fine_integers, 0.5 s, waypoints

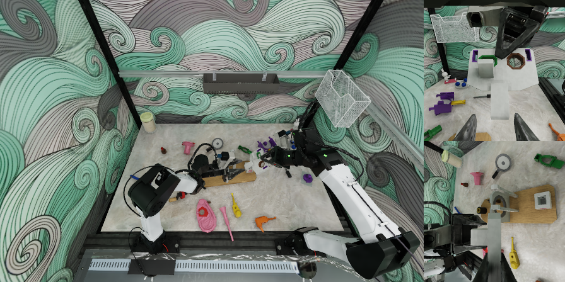R 281 -146 266, 43 62 -66, 10 -76 -65, 12. L 281 -58 208, 15 -99 6, -99 -15 -1, 45. Camera -132 66 861, 65 1 -76, 1 -100 0
28140,-14566,26643,-23578,792,-5796,1183,28148,-5765,20751,12680,-11003,13619,4484

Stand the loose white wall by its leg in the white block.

30341,-15060,24863,-25098,495,-6573,0,27103,848,19764,14672,-11253,12612,4538
